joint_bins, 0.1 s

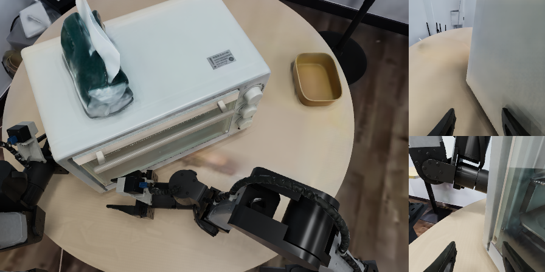R joints 59 129 52 72 -25 -4, 207 179 82, 10 99 -8, 99 -10 3, 54. L joints 13 96 11 69 22 -4, 355 326 78, 95 -17 -27, -12 -98 17, 55. Camera 58 -3 730, 40 -4 -92, -5 -100 2

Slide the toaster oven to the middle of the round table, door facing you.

128 128 129 127 130 128 152 128 130 129 129 128 128 154
